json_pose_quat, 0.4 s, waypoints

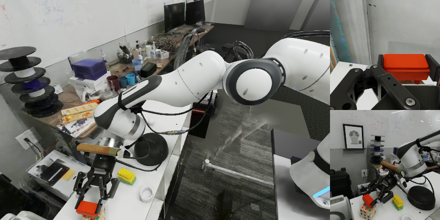R 647 414 93, -25 91 -32, 97 26 0, 64. Camera 356 477 633, 33 -70 -63, -90 -43 0
{"arm": {"position": [0.647, 0.414, 0.093], "rotation": [0.461, -0.495, -0.646, -0.354], "gripper": 0.064}}

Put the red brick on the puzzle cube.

{"arm": {"position": [0.648, 0.417, 0.081], "rotation": [0.462, -0.497, -0.645, -0.351], "gripper": 0.048}}
